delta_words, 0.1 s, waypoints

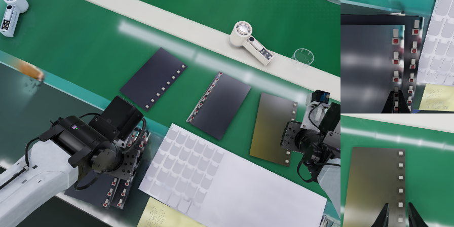R 329 650 214, 15 82 54, 96 0 -27, 28. L -117 614 122, 6 99 8, 95 -3 -30, 8. Camera 699, 0 93 37, 100 0 0

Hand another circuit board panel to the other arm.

R down 2 tipaway 0 close 1 L up 17 away 8 tipaway 5 tipright 1 close 8
